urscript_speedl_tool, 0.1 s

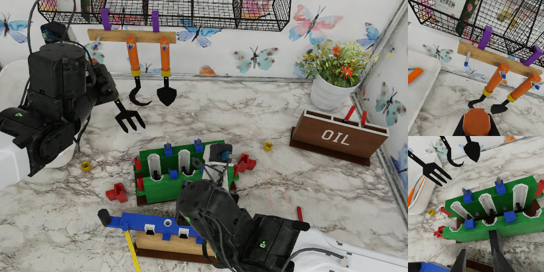R 11 535 276, -32 54 78, 93 36 13, 31. L -183 422 459, 1 35 94, 94 -32 11, 20. Camera 698, 5 80 60, 100 -6 0

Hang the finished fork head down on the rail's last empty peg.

speedl(in_tool([-0.083, -0.001, 0.033, -0.26, -0.08, -0.66]), a=5) # right
rq_move(171) # right
speedl(in_tool([-0.009, -0.067, 0.078, 0.11, -0.01, 0.60]), a=5) # left
rq_move(255) # left
